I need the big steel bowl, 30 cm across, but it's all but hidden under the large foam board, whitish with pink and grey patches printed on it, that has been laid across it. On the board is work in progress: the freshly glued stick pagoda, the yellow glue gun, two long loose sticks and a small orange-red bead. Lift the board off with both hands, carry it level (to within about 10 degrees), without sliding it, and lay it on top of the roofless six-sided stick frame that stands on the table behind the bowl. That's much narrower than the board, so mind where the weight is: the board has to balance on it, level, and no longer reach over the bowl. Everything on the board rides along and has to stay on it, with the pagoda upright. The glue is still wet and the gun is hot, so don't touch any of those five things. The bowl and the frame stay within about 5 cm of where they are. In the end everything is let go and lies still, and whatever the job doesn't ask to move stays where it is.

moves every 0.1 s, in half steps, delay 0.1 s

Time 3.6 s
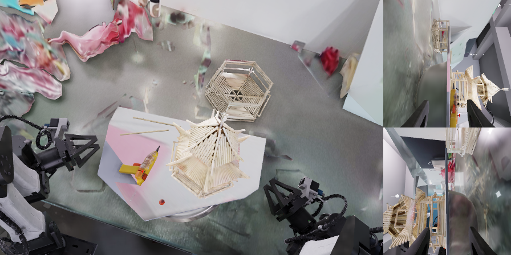C561 R575694311439506579506600497048 L452693336588504547504400501048

hold
hold
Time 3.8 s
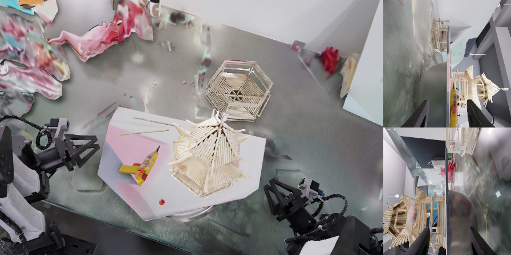C561 R575694311439506579506600497048 L452693336588504547504400501048

hold
hold
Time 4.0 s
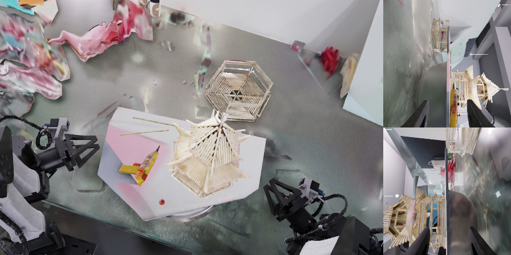C561 R575694311439506579506600497048 L452693336588504547504400501048

R484500501500494500500 L513502495498506500500
R470500502500488500500 L528502488500512500500
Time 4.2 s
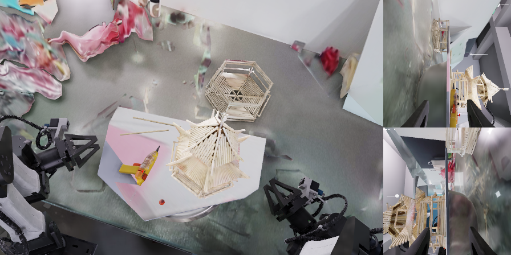C561 R574694311439506579506600497048 L453692336588504547504400501048

R449500502500482500492 L545504481498520500492
R439500500500478500492 L553506478496522499492
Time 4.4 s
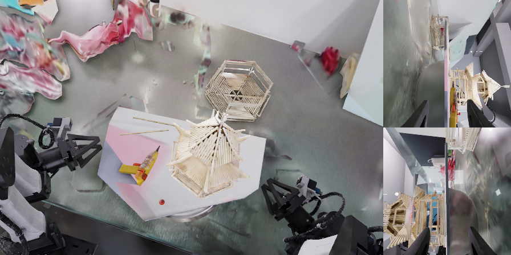C561 R571694311436506576507600497044 L457692335591504542504400499044

R443500499500480500484 L551508478496522499485
R449500498500482500488 L543508480496518499488
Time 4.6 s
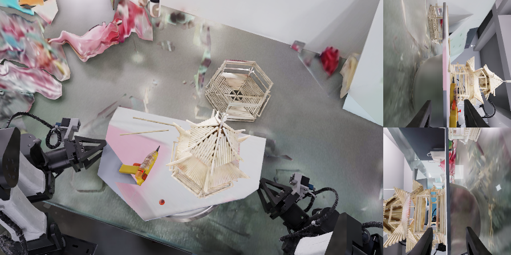C561 R565694311430506572507600498035 L462692333594504535504400499035

R467500498500488502482 L526508489494512499483
R479500498500492502488 L515508493494506499488
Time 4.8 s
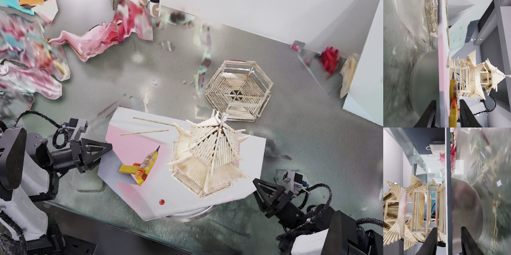C561 R563694311428506569507600498026 L464692331595504531505400498026

R492500500500498500486 L506508499492502500486
R496500499500498500491 L502508502492500500491
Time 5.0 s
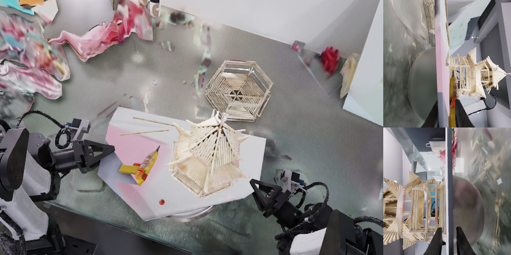C561 R561694311427506568507600499014 L465692331596504529504400498013

R496500501500500502494 L500506502494498499494
R498498500 L499502504
